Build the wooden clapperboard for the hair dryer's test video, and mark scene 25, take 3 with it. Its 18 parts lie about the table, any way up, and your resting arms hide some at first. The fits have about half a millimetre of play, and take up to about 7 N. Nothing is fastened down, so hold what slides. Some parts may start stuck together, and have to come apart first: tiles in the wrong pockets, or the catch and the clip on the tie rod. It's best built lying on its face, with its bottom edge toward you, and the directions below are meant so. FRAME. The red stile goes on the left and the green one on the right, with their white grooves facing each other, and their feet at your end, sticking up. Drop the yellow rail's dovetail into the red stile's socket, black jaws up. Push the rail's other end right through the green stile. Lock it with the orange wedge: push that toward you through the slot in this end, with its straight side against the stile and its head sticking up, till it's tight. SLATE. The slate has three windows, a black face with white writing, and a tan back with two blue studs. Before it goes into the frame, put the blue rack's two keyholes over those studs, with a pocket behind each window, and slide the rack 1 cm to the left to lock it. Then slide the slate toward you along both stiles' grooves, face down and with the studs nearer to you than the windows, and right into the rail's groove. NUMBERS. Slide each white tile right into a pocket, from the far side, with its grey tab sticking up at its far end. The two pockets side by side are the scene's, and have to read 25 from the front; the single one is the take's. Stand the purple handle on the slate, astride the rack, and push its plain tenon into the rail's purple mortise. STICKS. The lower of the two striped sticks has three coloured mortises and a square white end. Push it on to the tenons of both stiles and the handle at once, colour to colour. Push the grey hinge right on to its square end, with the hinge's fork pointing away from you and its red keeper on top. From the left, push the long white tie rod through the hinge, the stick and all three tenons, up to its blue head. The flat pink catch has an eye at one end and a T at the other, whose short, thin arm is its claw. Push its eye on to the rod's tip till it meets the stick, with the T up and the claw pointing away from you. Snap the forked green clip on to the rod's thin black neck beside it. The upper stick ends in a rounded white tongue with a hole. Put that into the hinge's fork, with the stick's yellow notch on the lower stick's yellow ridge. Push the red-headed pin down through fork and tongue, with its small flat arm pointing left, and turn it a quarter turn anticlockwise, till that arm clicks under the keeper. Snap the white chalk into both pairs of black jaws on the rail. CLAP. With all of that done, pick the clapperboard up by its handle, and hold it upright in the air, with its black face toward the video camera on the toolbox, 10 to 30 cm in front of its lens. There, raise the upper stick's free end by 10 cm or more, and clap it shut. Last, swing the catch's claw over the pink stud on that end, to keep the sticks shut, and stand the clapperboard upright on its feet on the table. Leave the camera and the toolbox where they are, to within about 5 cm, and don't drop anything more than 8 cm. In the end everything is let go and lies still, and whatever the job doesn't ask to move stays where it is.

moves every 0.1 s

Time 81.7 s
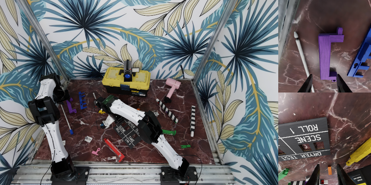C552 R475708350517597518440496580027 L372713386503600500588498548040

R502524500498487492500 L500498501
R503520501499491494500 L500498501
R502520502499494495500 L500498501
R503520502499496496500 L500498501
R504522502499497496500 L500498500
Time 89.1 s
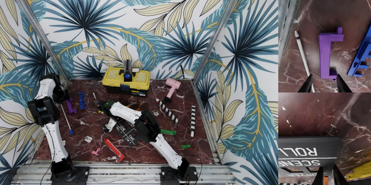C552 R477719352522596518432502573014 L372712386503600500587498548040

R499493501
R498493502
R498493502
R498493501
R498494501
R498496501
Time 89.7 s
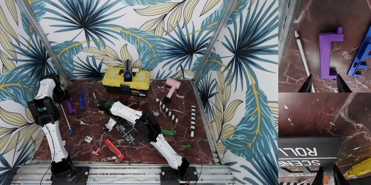C552 R476717353521596519432500573014 L372712386503600500587498548040

hold
R499502500
R500503500
R500503500
R500503500
R500503500
R500503500
R500503500
R500503500
R500503500
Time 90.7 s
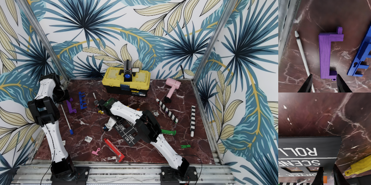C552 R476716353520596520432499573014 L372712386503600500587498548040

R501503499
R500498500499504503490 L514498496498498496527
R499493501499507507490 L529495490496496491527
R498489501499510510490 L542493486495494487515
R498488500499509510490 L536490487496495489500
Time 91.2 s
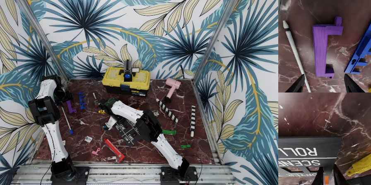C552 R477716354518597519436497577014 L378714383510599496585493552067

R495483500499509512490 L540483488497494489500
R493482499499510514490 L542478487498493488500
R492482499498511515490 L547478483496491486500
R493486498498509512490 L537481487497493489500
R492486500498509514490 L537482486496492488500
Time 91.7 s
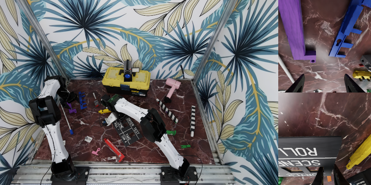C552 R476711355508598517446489584014 L391711378524597493580484558067

R492486499498510515490 L539483483494491487500
R492485499498511516490 L542482479493490486500
R490482501498512518490 L545479478491489485500
R488481502498513520490 L548478477491489484500
R488484501498512519490 L542479479491490486500
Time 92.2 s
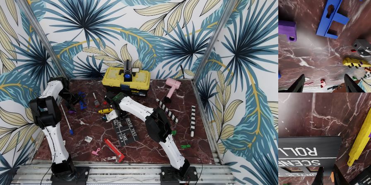C552 R476707355495599516460484590014 L405708371540591487570478568067

R487485502498512520490 L542479476489488485500
R486484502497513522490 L542479475488487485500
R486486502497511520490 L537480477489489487500
R485483503497511522490 L538479477488488486500
R483482504497512524490 L540478476486487485500
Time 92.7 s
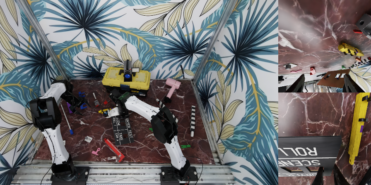C552 R476704355480597515478481596014 L417705363556581483557478579067

R483485502498509520490 L533480479488489488500
R482483504497510522490 L534479478486489487500
R481482505497511525490 L536477476484488486500
R482482504495512528490 L540476471481486484500
R482479506495513530490 L542475470479485483500
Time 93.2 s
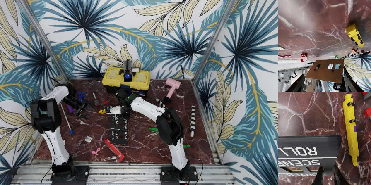C552 R475703356463592515496483598014 L429702355569569478543485589067

R478477508496512532490 L541474472478485483500
R476477508496511533490 L540474474477485484500
R476478508495509534490 L539474476476485484500
R476477509495508535490 L538473476474486485500
R476477509495506534490 L538476479476487486500
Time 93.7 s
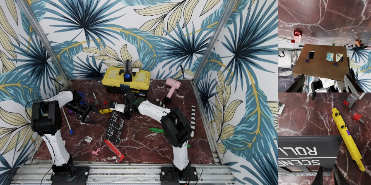C552 R473703357441579516517493598014 L442697345583550475528503596067

R476476508496504533490 L536479482479489488500
R477474507498502529490 L531482486483491490500
R479476506498501527490 L527487492489493493500
R480477506499500526490 L522491496493494495500
R482480505499499524490 L520494496495496496500
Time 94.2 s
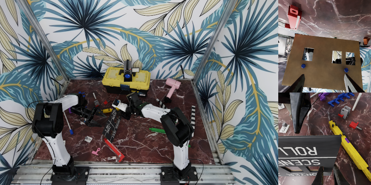C552 R470703359424563516524504597014 L452696340588539474522516596067

R484482504499498521490 L517494497496497497500
R486484503500498517490 L512493499497497497500
R487490503499497516490 L508492499497497498500
R488497502498497516490 L505491499498498498500
R489502502496497517490 L505491498497498498500
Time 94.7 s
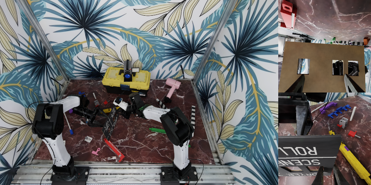C552 R468700360416551516525510596014 L455696340589539475520516597067

R490506501495497517490 L505491497497499497500
R490504500497497515490 L505491496497499497500
R491498500499497512490 L504491496497499498500
R491493500501496509490 L502493497497499499500
R492493500501496507490 L501496497
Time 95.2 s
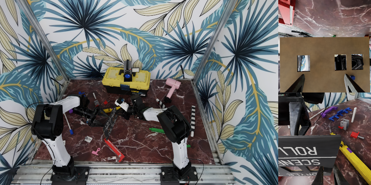C552 R467702361411544515524516596014 L456694340590537476519516597067

R494496500501497506490 L500499498
R494497500501497505490
R495498501501498504490
R497498500501498503490
R498498501
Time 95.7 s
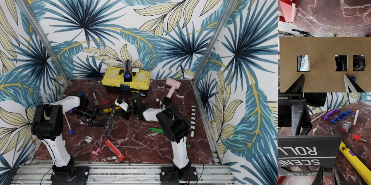C552 R466702361409540513521517596014 L456694339590536476519518597067

R499497501
hold
hold
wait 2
L505503498
L509505496
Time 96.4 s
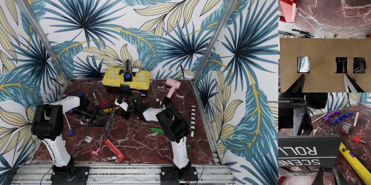C552 R465701361409539512520516597014 L457694339590536475519519596067

L512506495502501500500
L508503499503500499500
L507501503505499499500
L507501504504498499500
L508501503504499499500
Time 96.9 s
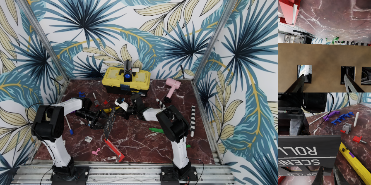C552 R465701361409539512520516597014 L460697336589537474520520596067

L510501503504499499500
L509501504503499498500
L507500504503499498500
L504499506504499498500
L502498505504499499500
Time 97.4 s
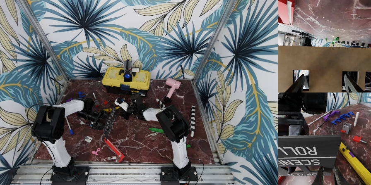C552 R465701361409539512520517597014 L462698336589537474520520596067

L502498504503499499500
L501498503503499499500
L501498503503500499473
L501498503503500499473
L501498503502500499485
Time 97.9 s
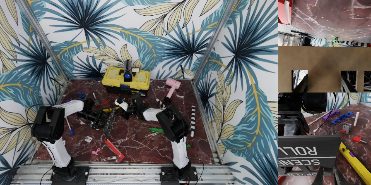C552 R465701361409539512520517597014 L462697336589537475519519596052

L501498502502500499490
L501499502502500499490
L501498502502500499490
L501499502
L500499501
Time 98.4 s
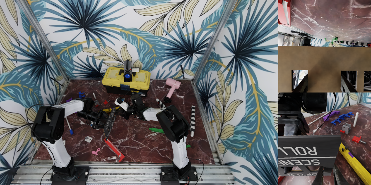C552 R466701361409539512520516597014 L462697337590537475519518596052

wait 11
R500501500499501500514
R501501500499501500513
R502501499499500500510
R503500499 L499502498497500502490
R509497497 L499504497496500503490
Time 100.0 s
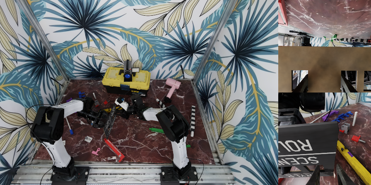C552 R466701362409539513522517596026 L463696337591535476520513597052

R514495495 L499504497496500503490
R521492493 L499504498496500503490
R522487490501497500500 L499504498496500502490
R520479490504496501500 L499504498496500502490
R512478491505495502500 L499503499497500502490
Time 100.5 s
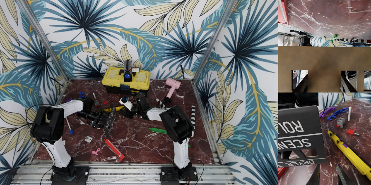C552 R473701362410541515525520595026 L463696337590535476520515597052

R510482489504495502500 L499504499498500502490
R509487488503495502500 L499503500
R510488488503495501500 L499503501
R510485490504495502500 L500502501
R509483490504495502500
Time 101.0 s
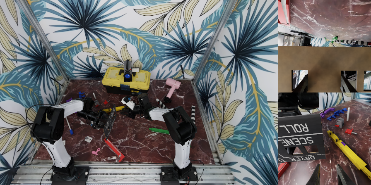C552 R477700362410541515525520595026 L463697337590536475520517597052

R509484489504495502500
R508486489504495502500
R506488489503495502500
R503489490503495502500
R502489490503495502500
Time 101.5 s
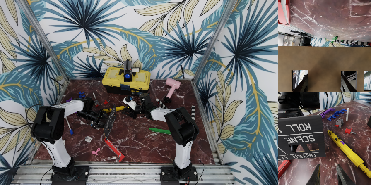C552 R479699361410541515525520595026 L463697337590537475520517597052

R501488490504495502500
R501488491504495501500
R501489493504496501500
R500493496502497501500
R500498497
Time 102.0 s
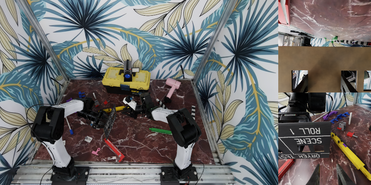C552 R479695359409539513520517596026 L463697337590537475520517597052

R500502499
R500502500
R500502501
R500502501
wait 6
L495500502507502503490
L489500504514504506490
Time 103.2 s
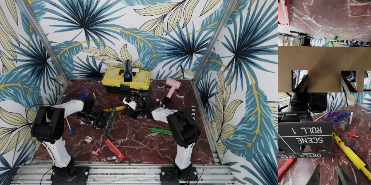C552 R479695359409539512520517597026 L462697337589538475520515597052

L484500505521507509490
L482499504524509511490
L479497504526509512490
L478496504527510512490
L478498504527511513490
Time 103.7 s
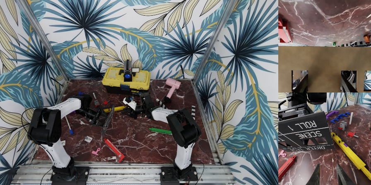C552 R479695359409539512520517597026 L457698340582554479529493595052

L478501504527512513490
L478502504526512514490
L477502505526513514490
L477503507527513514490
L476503508527514515490
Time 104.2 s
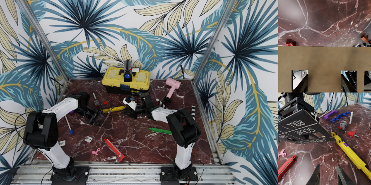C552 R479696359409539512520517596026 L451700341570570485544474586052

L476504509527515515490
L476505509527515516490
L476506509526515516490
L476507508525516517490
L476508507524516517490
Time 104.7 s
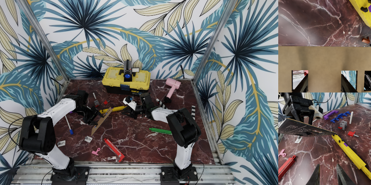C552 R479696359409539512520517596026 L445702344556583495563462568052

L476509508524517518490
L476510508524517518490
L476509510524517519490
L476509511524517520490
L476508512524518520490
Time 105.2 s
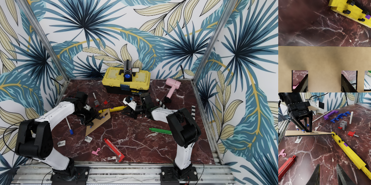C552 R479696359409539512520517596026 L437706345539592505580463547052

L476508513524518520490
L476508514523518521490
L476508515523518522490
L476508516523518522490
L475508517523517523490
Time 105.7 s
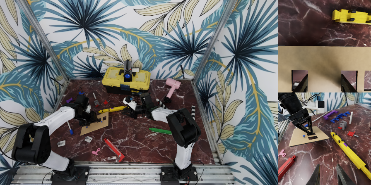C552 R479696359409539512520517596026 L430712346521596517594475523052

L474508519523517523490
L476509520522515522490
L478509520520513520490
L482507519518511518490
L486501519516509514490
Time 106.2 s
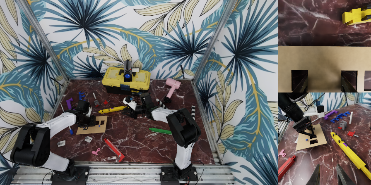C552 R479696359409539512520517596026 L425719348506596528600492505052

L490500517513506510490
L492501515511504507490
L493503512509502505490
L494506509507502505490
L494507508506501505490
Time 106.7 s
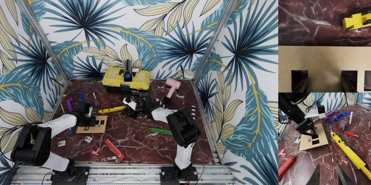C552 R479696359409539512520517596026 L424721350504594533600496501052

L494508508506501504490
L495505507506501504490
L495502507506501504490
L495499507506501504490
L495499507505501504490
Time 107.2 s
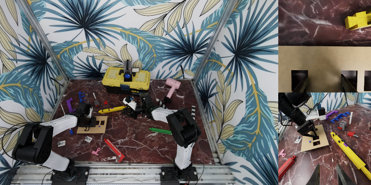C552 R479696359409539512520517596026 L424723351503594534600496501052

L495499506505501504490
L495499506505501504490
L495499505504501503490
L497498504503501502490
L498498503
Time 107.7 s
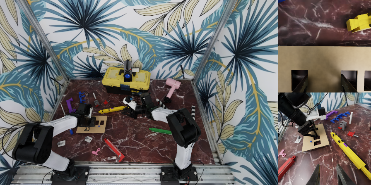C552 R479696359409539512520517596026 L422723352501593537600499500052

L499498502
hold
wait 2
L501500499
L501502499501501500490
L501504499
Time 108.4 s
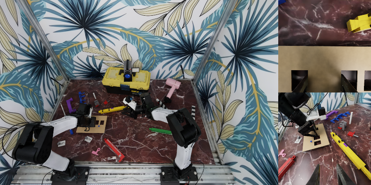C552 R479696359409539512520517596026 L422723352501592538600499500052

L501505500
L501502501
L501501502
R496503491494502495530
R491505482488504490530
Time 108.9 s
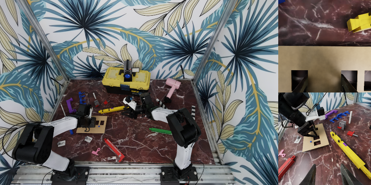C552 R479696359410541513522519596047 L422724352501592539600499499052

R488507475482506485516 L500501500500500500514
R485506467480506483500 L500501499500500500513
R487503466480507481500 L500500498500500500509
R491503467481508480500 L500499497
R493504466482508478500 L500493495
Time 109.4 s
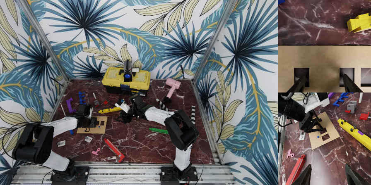C552 R471700349421560506533534588055 L422724352501592540600499499063

R495506464482508476500 L500486493
R496508463483508474500 L500477489
R497510464484508473500 L500472486
R499517463485508471500 L493470483497499500500
R502524462486508468500 L486468483497498500500
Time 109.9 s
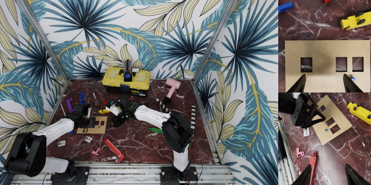C552 R464699339439579501548536580055 L422716348501591541600499498063

R505525463488507469500 L475469484496497500500
R507521466491506470500 L466472484496497500500
R509517470493506473500 L465476484496497499500
R509515472496505474500 L467477483496499498500
R509514472497504475500 L469475483497500498500
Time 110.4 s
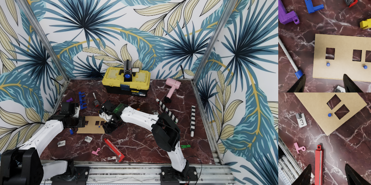C552 R460703329464593497561526575055 L407707344496592539600501507063

R509513472498503475500 L470473485498501498500
R509513472499502475500 L471472485499501498500
R509513472501502474500 L471472484499501497500
R511512473501502474500 L473472484499501497500
R513517477501502478500 L473471485500501497500
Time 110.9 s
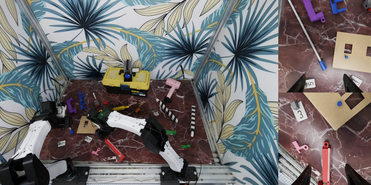C552 R454706321484599499566511574055 L392697339494592539599501513063

R517521482501502481500 L475471486501501497500
R519523487501501484500 L476473487502501497500
R515517491501501487500 L487479490502502497500
R512514492500500491500 L491481492502503498500
R511511493500499493500 L493483493502503497500
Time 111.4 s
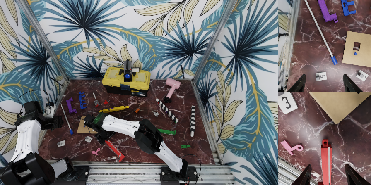C552 R456712319495600500568503573055 L382691335493592539599501515063

R510511493500499494500 L490481494502502498500
R510513493500499494500 L491482496502501498500
R511514492499499494500 L495486498502502497500
R511514492499499494500 L497489498501501497500
R511514492499499494500 L497491498501501497500
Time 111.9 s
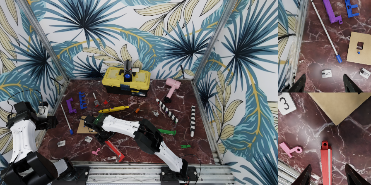C552 R456714319495600501569503573055 L377687333492591540599502516063

R511513492499498494500 L497490498502501497500
R511513492499498493500 L496489499502501497500
R512513492499498493500 L497489499502501497500
R512512492499498493500 L500491501502501497500
R511510492499498494500 L502493501502501497500
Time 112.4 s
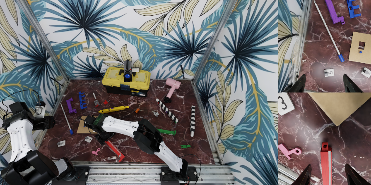C552 R456715319495600501569503573055 L374685332491591541599503516063

R512509492499498494500 L503494501501501496500
R512509492499498494500 L503494501501500496500
R512509492499498493500 L503494501501500497500
R510506493499499494500 L503494501502500497500
R508504494499499496500 L502494501502500497500
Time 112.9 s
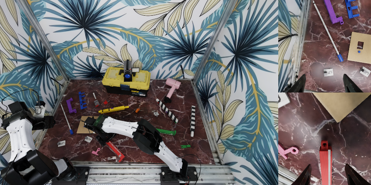C552 R458717317498600500568501573055 L375685332493591541599501515063

R506503496500499497500 L502496501
R504501498 L502498501
R502499500
R500498500
R499498501
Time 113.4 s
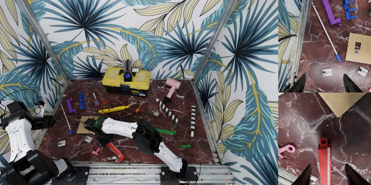C552 R459718317501600500568499574055 L375684332495591542599499515063

R499498500
R499498500
R499498500
R499498500
R499498500
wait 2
R498504500
R496508500
R495512500
R496515500
R497517500
R499520500
R499520500
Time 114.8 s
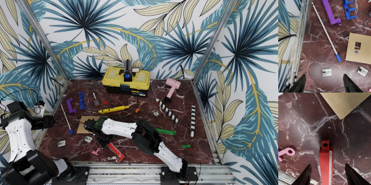C552 R458720316500600500568500574055 L375684332495591542599499515063

R498519500
R498516501
R498512501
R499510500
R499509500
